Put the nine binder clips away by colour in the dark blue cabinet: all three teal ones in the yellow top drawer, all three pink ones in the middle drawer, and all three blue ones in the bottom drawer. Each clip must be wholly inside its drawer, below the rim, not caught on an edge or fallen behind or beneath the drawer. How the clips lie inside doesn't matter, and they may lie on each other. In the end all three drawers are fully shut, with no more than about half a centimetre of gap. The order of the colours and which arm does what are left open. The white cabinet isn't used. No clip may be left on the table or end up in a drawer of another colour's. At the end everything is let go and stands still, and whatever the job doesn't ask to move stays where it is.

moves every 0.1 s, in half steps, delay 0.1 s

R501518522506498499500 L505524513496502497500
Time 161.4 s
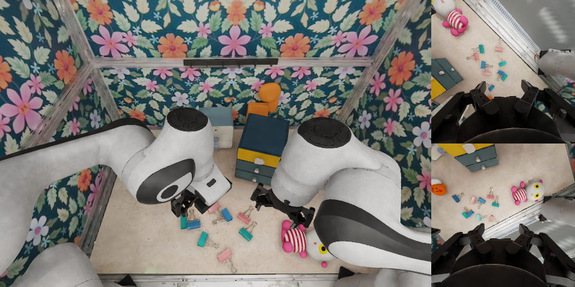C549 R537645308498600502587502450085e640562248 L485648319498600501427499432085e401561240

R501536547513496495500 L508548527492502493500
R502560577518492492491 L515584547487502489500
R500568590522492490491 L519598556486504487500
R501570596525492491489 L522606561485506485494
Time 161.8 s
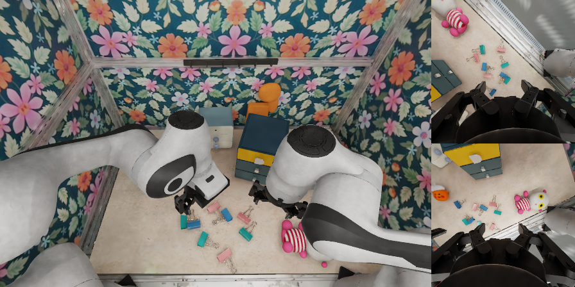C549 R537655321503599514589504455076e632559251 L487663327504600493426499433085e409557250

R502570595525490491495 L525606562482506485494
R500570594524490489491 L523606563481504483491
R501570596524492489494 L526606563482504485495
R499570597525492488489 L524602560484504484492
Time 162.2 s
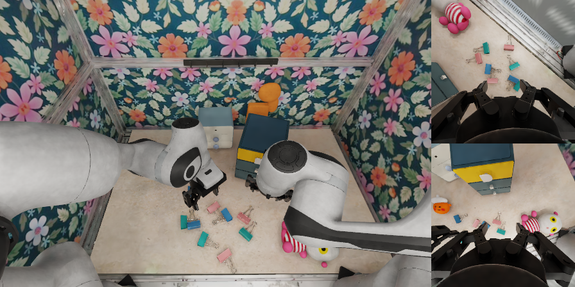C549 R538670341509595531592504462065e616555260 L490686339515597480423498436075e429555272

R499570597525492488495 L526598559485504485495
R499568597524492489491 L520576548488504486494
R498566595524492489495 L514558538491502489500
R498554579520494491493 L510522517496500493500
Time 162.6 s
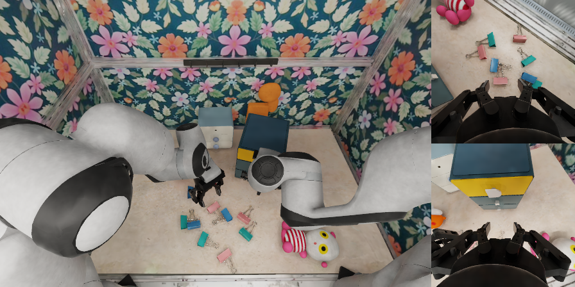C549 R539684360515587547595501468054e600555275 L494703349522593471421500438067e446560288

R496544562517496493500 L503504505
R497520531509498495500 L503496496
R501506513
R499496498
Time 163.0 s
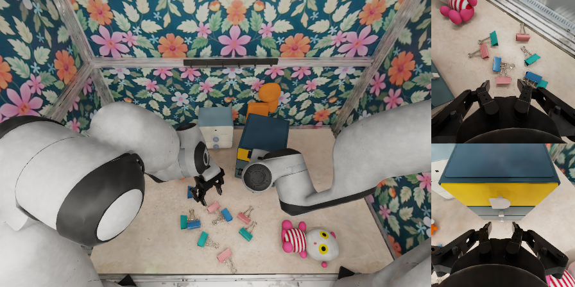C549 R539690369517583553595500470051e593557285 L495703350524593471421500438067e448562290

hold
hold
hold
hold
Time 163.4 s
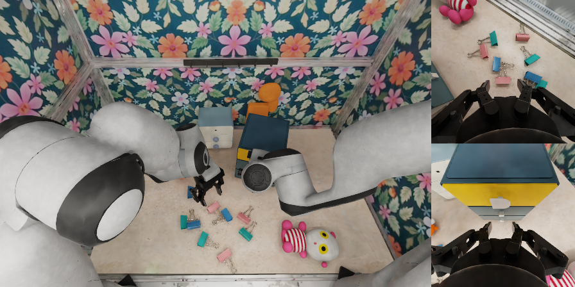C549 R539690368517583553595500470051e593557285 L495703350523593471421500438067e448562290

hold
L500500500493476508500
L500500500488452516500
L502500499484442520500
L502500499484436520500
L501500502482434521500
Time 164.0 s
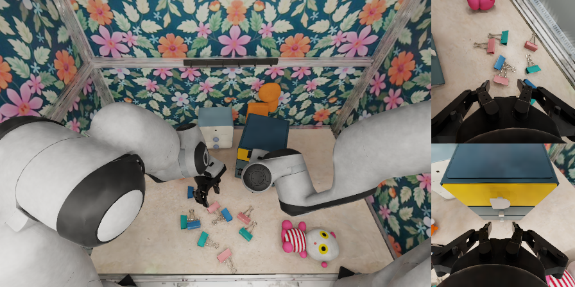C549 R539690368517583553595500470051e593557285 L495703349523593470455483412067e449562290

L501502502484434520500
L502502499484436520500
L502502499484434520500
L500502500483434523500
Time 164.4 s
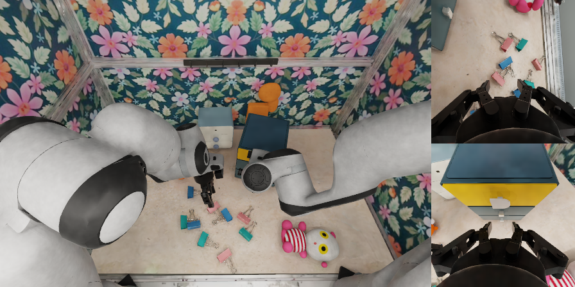C549 R539690368517583553595500470051e593557285 L495703349523593471507468405067e449562289

L501502502482434521500
L503500501482436521500
L501500502484434520500
L500500500485434522500
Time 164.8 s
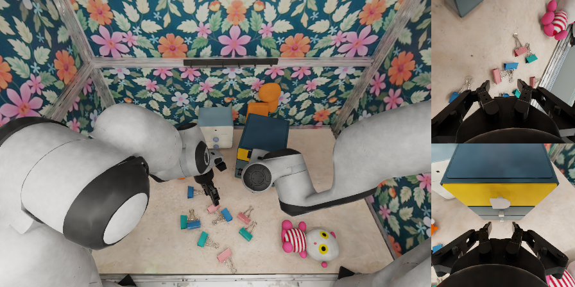C549 R539690368517583553595500470051e593557285 L494703350523593470557462427067e450562289

L502502499485434522500
L502502499484434520500
L500502500484434520500
L500502500484434520500
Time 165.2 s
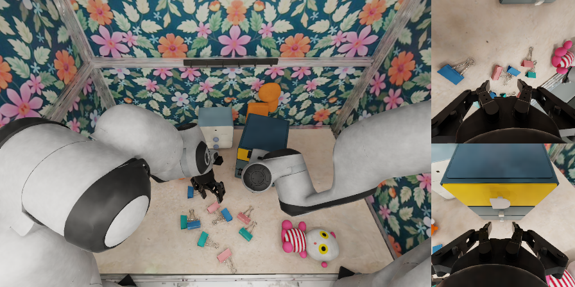C549 R539690368517583553595500470051e593557285 L494703350523593471590468470067e451562289

L502500499482436521500
L503500501482436521500
L501500502482434521500
L503500501485434522500
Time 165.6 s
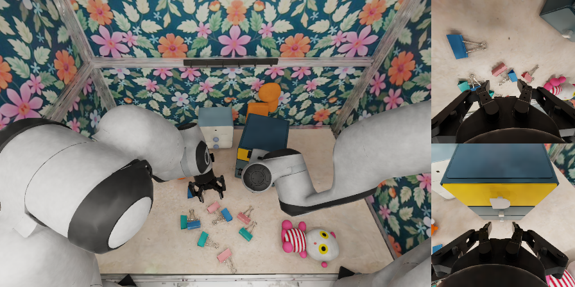C549 R539690368517583553595500470051e593557285 L495703350523593470596483521067e452562288

L502502499485434522500
L502502499487448518500
L500502500491460512500
L501500502494480506500
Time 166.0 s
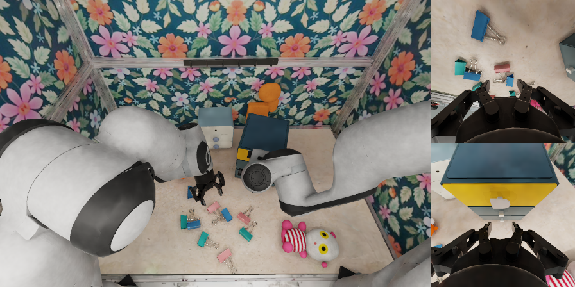C549 R539690368517583553595500470051e593557285 L495703349522593470581499559067e452562288

hold
hold
hold
hold
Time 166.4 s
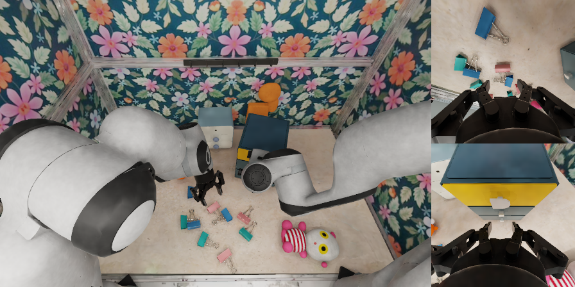C549 R539690368517583553595500470051e593557286 L495703350522593470580500560067e454563289

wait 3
R503508514497498502500 L500524500
R507514528495498503500 L500548500500498500500
R509524541493500504500 L498570501
R507526542492500502500 L501570502
R500528525497498502492 L502554503
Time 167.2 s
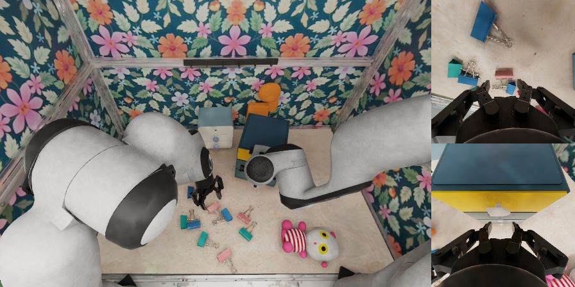C549 R541693374516585550595499470051e592559290 L494715349522593470579501561067e460568292

R501530513498498501492 L502544503
R499522503501500502460 L504522503502498499460
R497508504501500502460 L503508501502498499460
R497498506501500502462 L501496502502500499460
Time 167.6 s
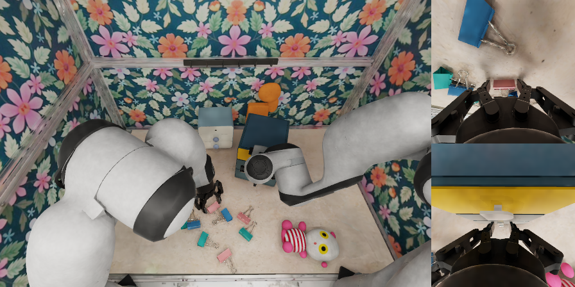C549 R541697376515586549596500470028e590561294 L495721350523593470579500561056e465572295

R499500503500500500472 L496494497500500500460
R500502500500500500482 L485496511500500500460
R500502500500500500486 L477494524500500500460
R494502476494500501486 L471486534498500501460
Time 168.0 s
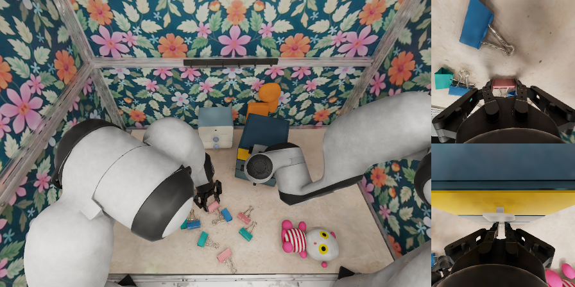C549 R541697376515586549596500470014e590560293 L493720352523593471579499561048e464571296

R484502451489500504486 L473484533
R477502426482500505490 L475476532
R475502418482500505490 L474472531
R476502420481500506490 L479452523
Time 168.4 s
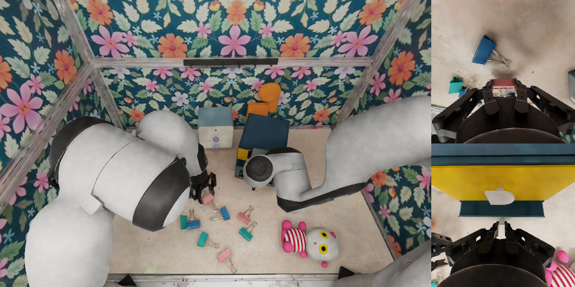C549 R537696364513590541595500470014e591559289 L487716359523593470579500561048e461570297

R476502420481500506490 L486436517
R476502420481500506490 L491434509
R476502420482500505490 L491446505
R477502426482500505490 L493474499
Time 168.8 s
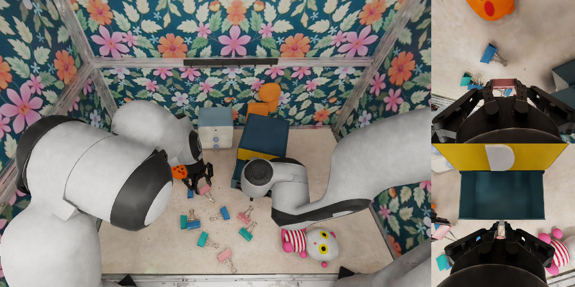C549 R532696348509595530595500470014e593557283 L485703363523593470579500561048e455566295

R480504436484500504490 L498492497
R489504465490500503490 L498504497
R498504488
hold
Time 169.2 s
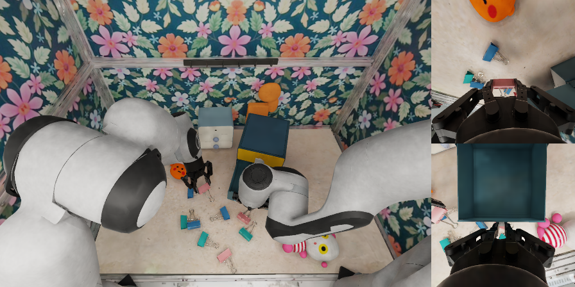C549 R529696340507597523596500470014e594556279 L485703362523593470579500561048e454565294

hold
hold
hold
R502502499500500500537
R502500499500500500537
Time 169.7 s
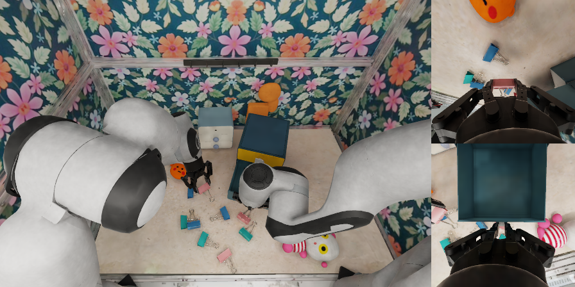C549 R529696340507597523596500470016e594556279 L485703362523593470579501561048e454565294

R500500500500500500535
R495494503503500501526
R496472497502500499517 L516480500506516499490
R500452491502500499507 L532460500512532498490
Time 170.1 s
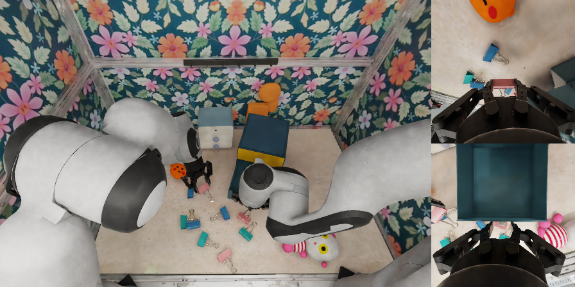C549 R529696340507597523596500470051e596555277 L485702362521593470582499557048e453564292

R511426491500500500500 L554432502517548497490
R527422492 L556424501518558499490
R569444505494500501500 L558420502516560500490
R600466515492500502500 L560422501514562501490
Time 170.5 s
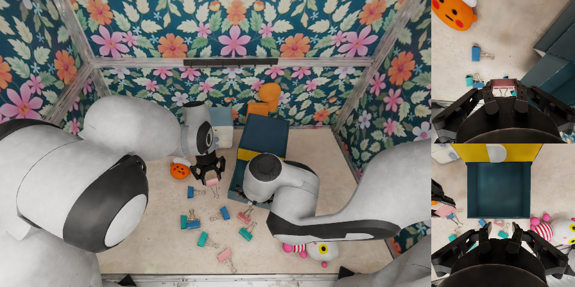C549 R535681340507597523596500470051e605554266 L498686363512596476598492519048e449561287

R621484524490500503500 L561426503511562503490
R615480525493498504500 L561428503509562504490
R609476524493498504500 L563434502507564505490
R611476523495500503500 L564442503507564505490
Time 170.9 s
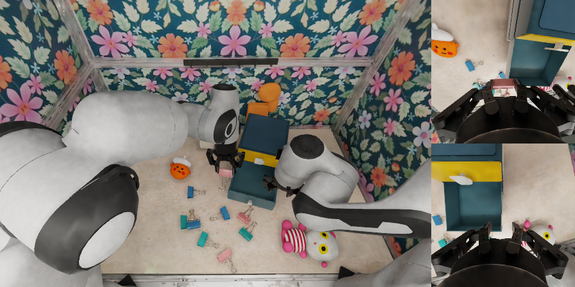C549 R560677345505598517596500470051e618555256 L511671363500598482595494470048e451561284

R611478523494500501500 L571472504504564507490
R609480524494498501500 L579496506502564508490
R589484519495498503500 L567538506501548506490
R571486516497500502500 L550560504500534504490
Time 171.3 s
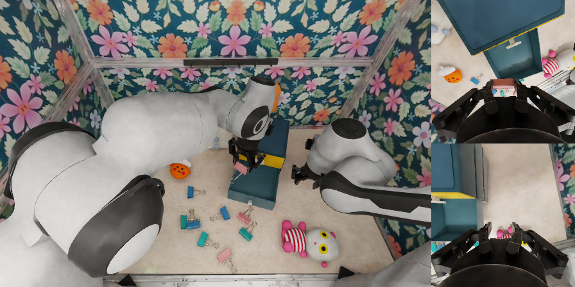C549 R583673350504599513596500470051e625557248 L527669364489599488574500432048e459565286

R532494505 L518576504499518503490
R508496502 L507576505
R495500498 L503570501
L502566499
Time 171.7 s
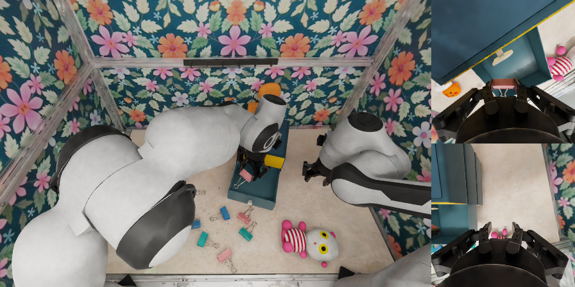C549 R587673351504599512596500470051e627558246 L529685364486598488568501427048e467570289

L503554498
L504544500
L503522501499500498514
L500508500499500498514
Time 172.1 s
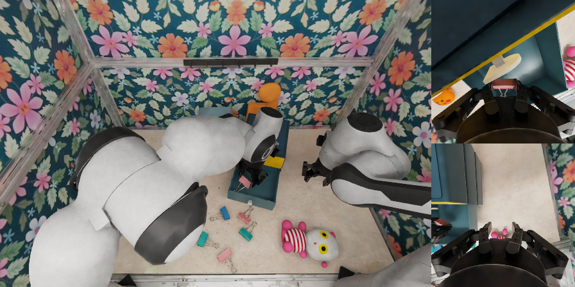C549 R587673351504599512595500470051e627558246 L529694364487598489568501427048e470573291

L500500500499502498514
L501500497499502498509
L501480497
L501456497
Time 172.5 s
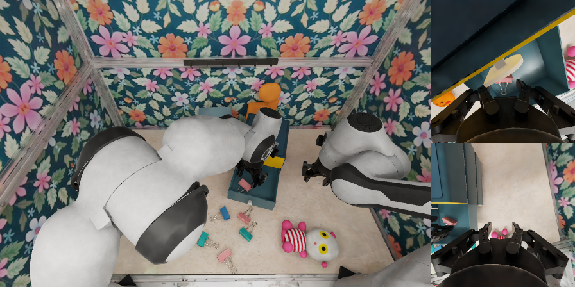C549 R587673351504599512595500470051e627558246 L529693364487599489568500426062e469572290

L495424487497508499500
L489412476500516500500
L476440440499540494500
Re511502503 L464474410497560490500
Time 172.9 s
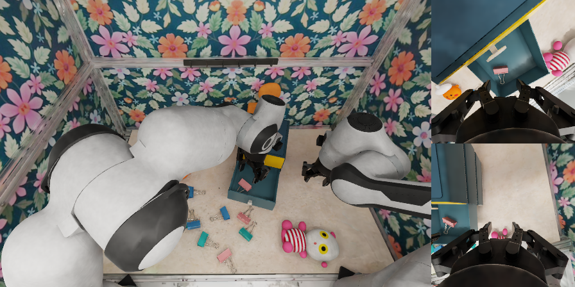C549 R587673351504599512595500470051e627558247 L528677359488599490555498416062e460565285

Re511502503 L457506398496564489500
L463508409500566488500
L465518412500566488500
L465528412499566489500
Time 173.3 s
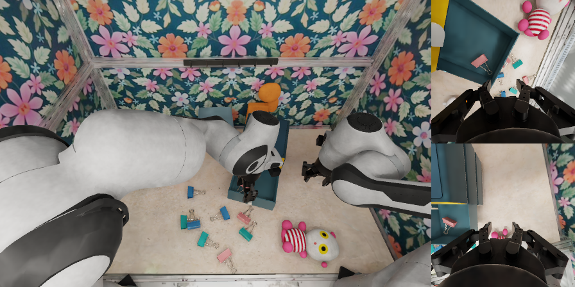C549 R587673351504599512595500470051e628558247 L520678338492599493507493400062e446558277

L463544417500566491500
L465550421501564490500
L467558420502564492500
L467562420502566492500
